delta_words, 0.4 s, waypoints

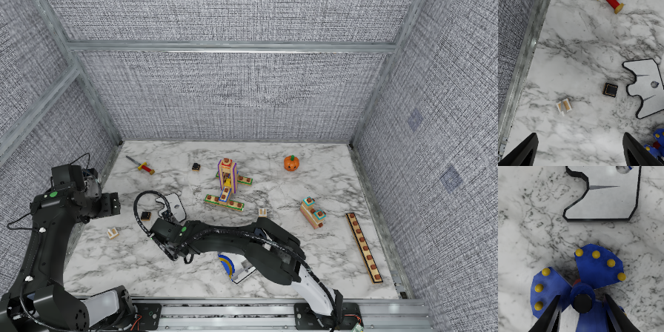R -231 831 347, -29 87 40, 81 0 59, 41. L -454 691 397, -12 88 45, 97 1 25, 82. Camera 869, 0 77 64, 100 -1 0

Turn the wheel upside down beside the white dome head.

R left 2 up 3 away 1 tipaway 0 close 1 L right 0 tipaway 0 open 1
